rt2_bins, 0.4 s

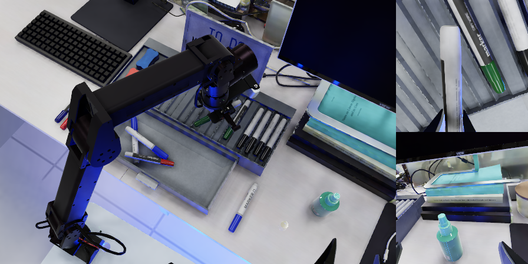R 241 -256 164, 98 19 -8, 18 -97 -17, 88. L 406 134 122, 11 0 -99, -51 -86 -6, 14. Camera 25 -26 867, 38 21 -90, 48 -88 0

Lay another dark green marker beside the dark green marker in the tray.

0 128 128 128 128 128 128 0 144 116 126 122 132 186 255
